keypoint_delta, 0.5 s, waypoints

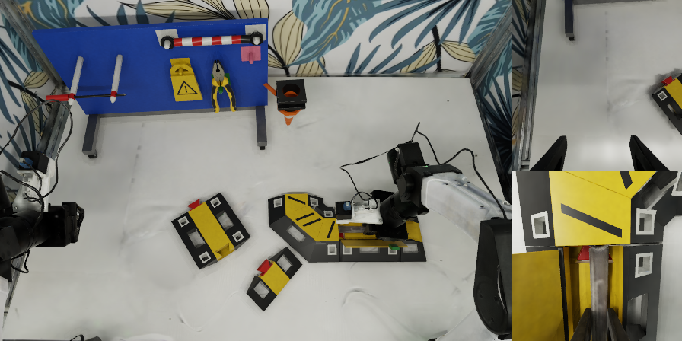R 230 835 303, -29 96 1, 2 0 100, 14. L -358 643 264, 1 82 57, 100 0 -1, 58. Camera 861, -2 88 48, 100 2 0

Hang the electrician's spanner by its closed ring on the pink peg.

R520498499508502511507502482 L500500500505500500496500500
